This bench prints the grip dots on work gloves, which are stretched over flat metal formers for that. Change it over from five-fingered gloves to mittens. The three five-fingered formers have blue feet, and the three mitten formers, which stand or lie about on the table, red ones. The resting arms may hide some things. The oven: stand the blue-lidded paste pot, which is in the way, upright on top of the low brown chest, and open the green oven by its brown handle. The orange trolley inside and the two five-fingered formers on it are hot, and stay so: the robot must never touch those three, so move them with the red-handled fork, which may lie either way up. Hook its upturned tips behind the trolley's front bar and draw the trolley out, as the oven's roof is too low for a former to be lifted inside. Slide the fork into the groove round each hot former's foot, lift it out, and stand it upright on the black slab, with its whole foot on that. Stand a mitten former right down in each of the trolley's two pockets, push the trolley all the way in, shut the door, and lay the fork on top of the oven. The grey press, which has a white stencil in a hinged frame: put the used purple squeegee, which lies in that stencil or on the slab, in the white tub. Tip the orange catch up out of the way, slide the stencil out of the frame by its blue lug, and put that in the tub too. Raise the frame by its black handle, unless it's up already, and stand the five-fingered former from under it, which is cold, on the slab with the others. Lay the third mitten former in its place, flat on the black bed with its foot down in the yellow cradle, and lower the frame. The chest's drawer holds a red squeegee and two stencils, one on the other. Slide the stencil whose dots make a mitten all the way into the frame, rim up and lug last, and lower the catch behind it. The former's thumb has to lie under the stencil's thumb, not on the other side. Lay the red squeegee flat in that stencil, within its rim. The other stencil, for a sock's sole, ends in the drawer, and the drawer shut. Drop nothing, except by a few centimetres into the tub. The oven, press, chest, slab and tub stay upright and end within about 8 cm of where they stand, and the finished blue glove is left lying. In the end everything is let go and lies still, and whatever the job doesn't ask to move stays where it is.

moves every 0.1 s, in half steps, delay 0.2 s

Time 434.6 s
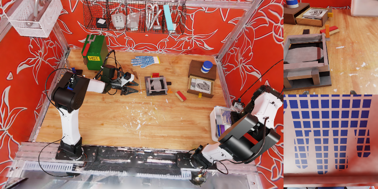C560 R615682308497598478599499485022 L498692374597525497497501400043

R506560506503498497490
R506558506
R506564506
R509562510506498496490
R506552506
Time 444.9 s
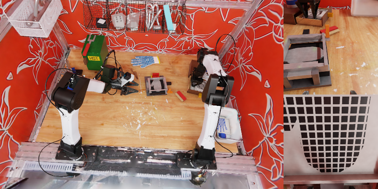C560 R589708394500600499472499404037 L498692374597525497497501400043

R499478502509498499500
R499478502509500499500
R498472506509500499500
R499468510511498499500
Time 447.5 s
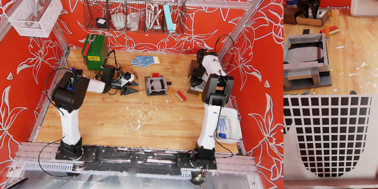C560 R588709393501600499472499404032 L498692374597525497497501400043

R499490504504500501484
R499490504504500501485
R499490504504500501491
R499490504504500501491
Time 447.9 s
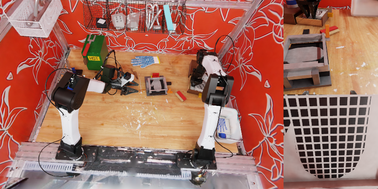C560 R588710393501600498472498404022 L498692374597525497497501400043

R498472495501500503491
R497454484497500503490
R495432477493498502490
R498410476493496502490
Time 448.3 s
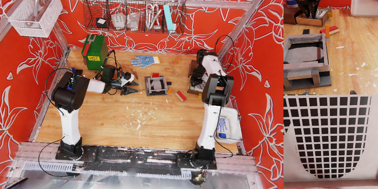C560 R588710393500600498472498404022 L498692374597525497497501400043

R484386478497480501490
R468376476502464501490
R432382470504438499490
R402388466506418500490
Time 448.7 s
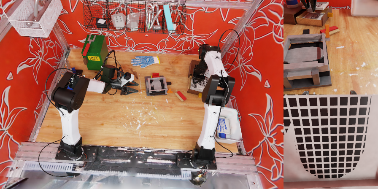C560 R587698392500600497475497403022 L498692374597525497497501400043

R387406461507408498490
R387424459507404498490
R398448452507406498490
R406464446507408498490
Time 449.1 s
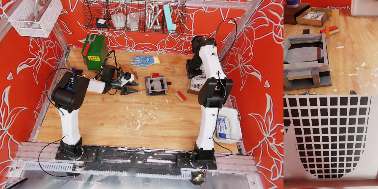C560 R571682388500600501512501401022 L498692374597525497497501400043

R412480442509408499490
R411486446513406498490
R414496443517406500490
R418506444518406502490
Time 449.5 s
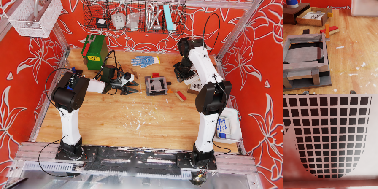C560 R555677377500600500555500416021 L498692374597525497497501400043

R425520440518406502490
R429530442518406502490
R436548434518408504490
R442560429516410503490
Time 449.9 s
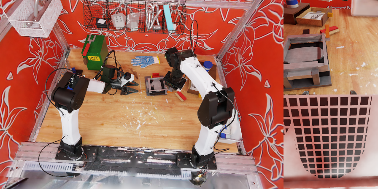C560 R542680362499600501586501450021 L498692374597525497497501400043

R456556444515426505490
R461548465514442507490
R468542483516454510490
R472542484514460509490
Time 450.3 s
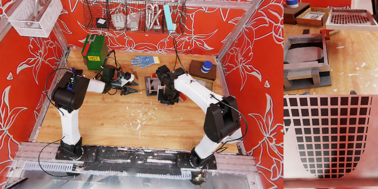C560 R535690346499600500599501489021 L498692374597525497497501400043

R478546497509470505490
R482550511505478504490
R492546525504490501490
R502550526500496500490
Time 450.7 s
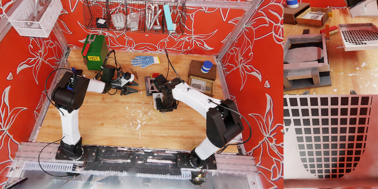C560 R533697340498600501600502506021 L498692374597525497497501400043

R504538520
R503524516
R499510515503498499490
R498506512501496496490
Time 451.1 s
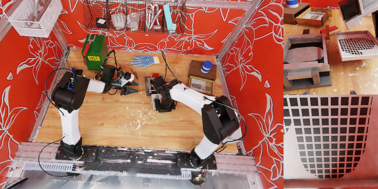C560 R532702342498600501600501507021 L498692374597525497497501400043

R499506510
R501506511
R500504513
R500504513
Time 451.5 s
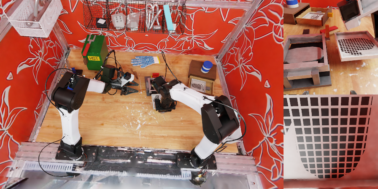C560 R532703342499600501600501507021 L498692374597525497497501400043

R500504513
R500504513
R499504515
R499504515
R500504513
R501504511
R501504511
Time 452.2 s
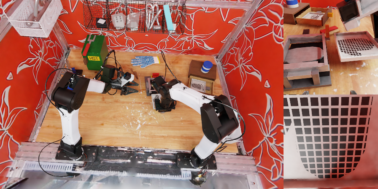C560 R532703342499600501600501508021 L498692374597525497497501400043

R499504510
R499504510
R501504511
R501504511
R501502511
R499504510
R499502510
R501504511
R500506517
R500510525504498501490
R498512529
R498512529
R498508531
R497506533
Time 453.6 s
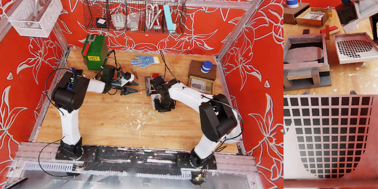C560 R532704343499600500600501508021 L498692374597525497497501400043

R497504533
R497504533
R497504527
R497504522
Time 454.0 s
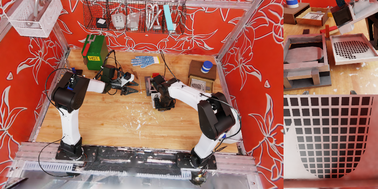C560 R532705345499600500600501508021 L498692374597525497497501400043

R498504512502500501490
R498504506
R498504506
R498504506
R498504506
R500504506
R498504506
R500504506
R498504506
R500504506
R498504506
R500504506
R498504506
R500504506
R498504506
R500504506
R500502513
R500502519
R498502523
R499504527
R502504526
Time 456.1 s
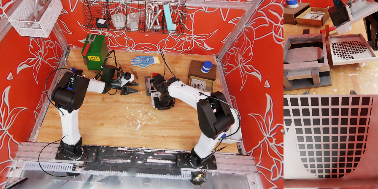C560 R532705346499600501600501508021 L498692374597525497497501400043

R502504526
R500504523
R500504523
R500504517
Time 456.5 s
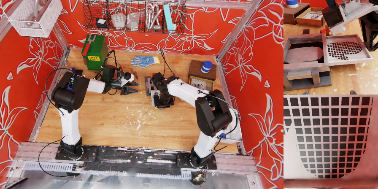C560 R531705349499600501600501507022 L498692374597525497497501400043

R502502513
R502502505
R502502501
hold
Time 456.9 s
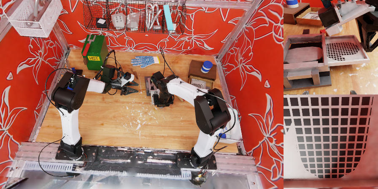C560 R531705351499600501600501507022 L498692374597525497497501400043

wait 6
R504502508498498499509
R504502514
R502502520496500501500
R498500525
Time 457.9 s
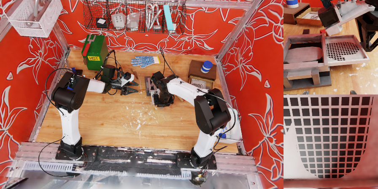C560 R531705351499600501600501509022 L498692374597525497497501400043

R496500524
R497500520
R497500514
R497500514
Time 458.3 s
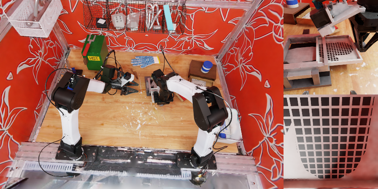C560 R531705355499600501600501509022 L498692374597525497497501400043

R497500516
R497500520
R497500516
R499500510
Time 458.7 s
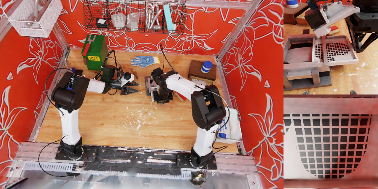C560 R531705357499600501600501509022 L498692374597525497497501400043

hold
R497500503500502500500
R497500503
R497500503
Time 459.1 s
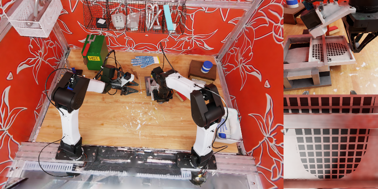C560 R531705358499600501600501509022 L498692374597525497497501400043

R497500503
R495500502
R495500502
R497500503
R497500503
R497500503
R497500503
R497500503
R497500503
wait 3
R502500507499502497500
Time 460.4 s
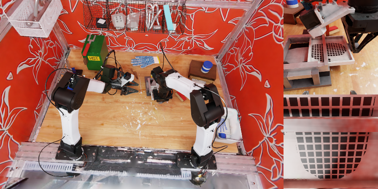C560 R531705359499600501600501509022 L498692374597525497497500400043

R508500513499500496500
R506500519
R505498521
R505498523
R505498523
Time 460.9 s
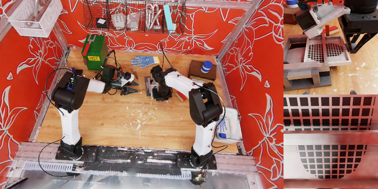C560 R530705361500600500600500508022 L498692374597525497497500400043

R507498515
R506500513
R506500513
R505500516
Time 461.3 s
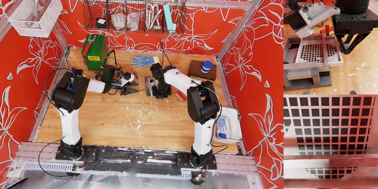C560 R530705365500600500600500507022 L498692374597525497497500400043

R505500516
R505500510
R507500505
R504500501500496500500
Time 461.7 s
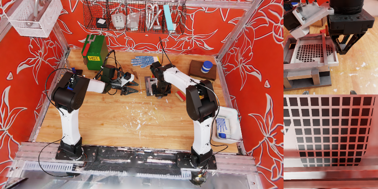C560 R530705367500600500600500507022 L498692374597525497497500400043

R501500498
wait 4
R500500506499494502500
R500500513497492503500
R500500519497492503500
R499500521499494502500
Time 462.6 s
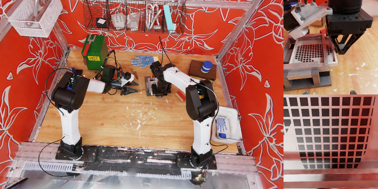C560 R530705368500600500600500508022 L498692374597525497497500400043

R497500514
R497500514
R495500520
R495500521
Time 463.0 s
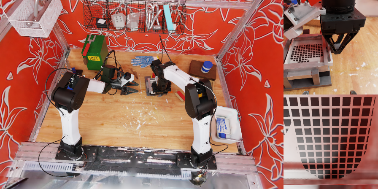C560 R530705370500600499599500510022 L498692374597525497497500400043

R496500518
R497500514
R498500512504500501500
R497502514506502500500
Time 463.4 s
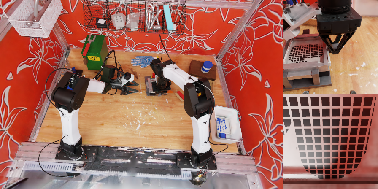C560 R530705371500600498599500510022 L498692374597525497497500400043

R497502514506502500500
R497502514
R496502511
R496500511
R496500511
R496502511
R496502511
R496502511
R496502511
R496502511
R496500511
R497500509
R497500508
R498500506
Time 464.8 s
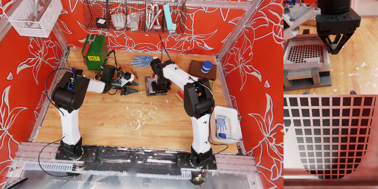C560 R530705372500600499600500510022 L498692374597525497497500400043

hold
hold
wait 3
R497500501500500500516
R499500502502500501516
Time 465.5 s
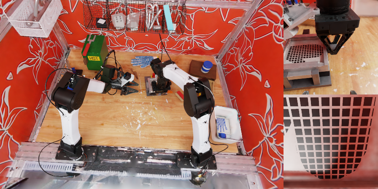C560 R530705372500600499600500510022 L498692374597525497497500400043

R500500500500500500510
hold
hold
hold
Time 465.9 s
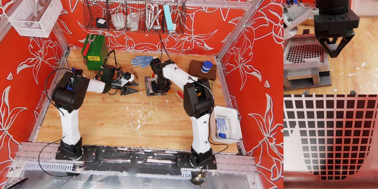C560 R529705373499600500600501510037 L498692374597525497497500400043

R510470484495498496500
R517440468491498495500
R530406468493496495491
R544384464493492495491
R565388478497492497482
R582400490503492499482
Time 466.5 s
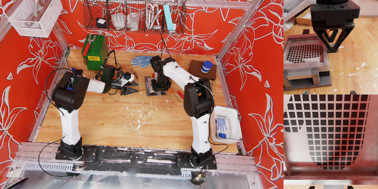C560 R530700373499600500600501510032 L498692374597525497497500400043

R589424495503492499484
R568448487499492497489
R551472488499492497492
R539488486498492499500
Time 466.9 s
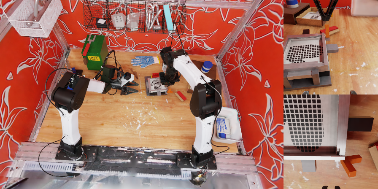C560 R540689377499600503600501510005 L498692374597525497497500400043

R534496486500494500500
R534500486
R532498488
R522492484
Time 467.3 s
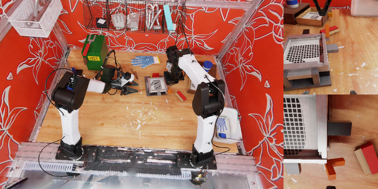C560 R545689378499600504599501511000 L498692374597525497497500400043

R518494479498498499500
R516494472494498498500
R516492472494500498500
R518494472492500497500
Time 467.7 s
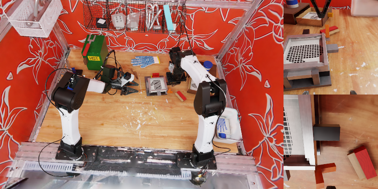C560 R549692379499600504599501510000 L498692374597525497497500400043

R517494470492500497500
R514492471492500497500
R510492472492498497500
R508490471494498500500
